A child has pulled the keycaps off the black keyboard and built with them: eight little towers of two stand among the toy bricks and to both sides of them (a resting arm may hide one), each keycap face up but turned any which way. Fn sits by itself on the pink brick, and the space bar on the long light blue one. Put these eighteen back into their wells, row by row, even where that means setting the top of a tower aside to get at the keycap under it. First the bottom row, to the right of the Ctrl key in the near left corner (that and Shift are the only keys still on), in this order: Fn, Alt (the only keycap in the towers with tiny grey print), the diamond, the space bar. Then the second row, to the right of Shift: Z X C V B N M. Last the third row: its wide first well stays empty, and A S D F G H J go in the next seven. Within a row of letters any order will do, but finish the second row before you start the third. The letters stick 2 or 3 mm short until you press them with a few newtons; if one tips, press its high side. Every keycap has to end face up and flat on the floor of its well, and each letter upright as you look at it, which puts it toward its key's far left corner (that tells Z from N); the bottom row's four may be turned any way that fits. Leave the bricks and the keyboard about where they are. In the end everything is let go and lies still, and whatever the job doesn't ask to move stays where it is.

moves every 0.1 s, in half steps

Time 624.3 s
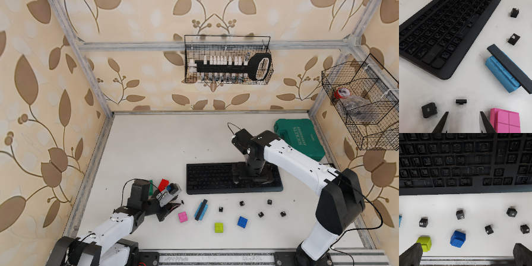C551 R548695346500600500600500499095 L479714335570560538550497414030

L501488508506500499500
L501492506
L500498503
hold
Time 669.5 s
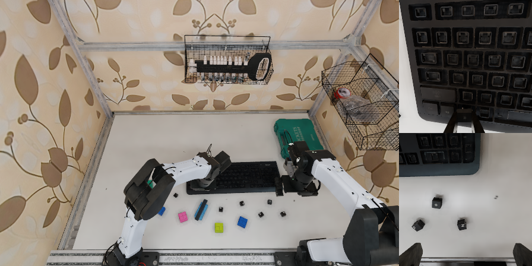C551 R587702336500600500600500499095 L500721354482596520598517505014

L503504495
L506502495
L506502495
L506502495
L506500495
L505500496
L505500496
L505500496
L505500496
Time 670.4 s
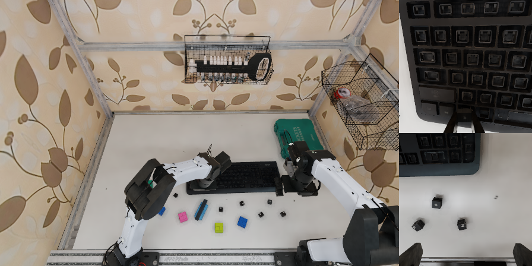C551 R587702336500600500600500499095 L500722354482596520598517505014

L505500496
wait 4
L501502498
L501502498495500494500
L500502500489502487500
L497502500486502482500
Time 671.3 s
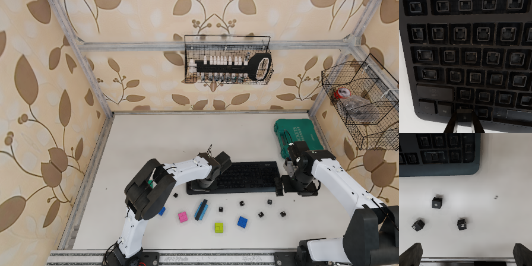C551 R587702336500600500600500499095 L500722353484597518599515505014

L500502500481504479500
L501500498483504478500
L501500498483506478500
L501498498486506482500
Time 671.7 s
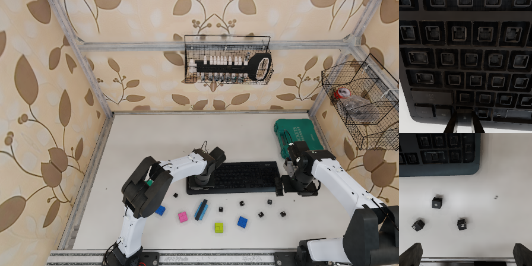C551 R587702336500600500600500499095 L500722353493599509600507504014

L500498500489506485500
L500498500493504490500
L500498500496504492500
L500496500499504494500
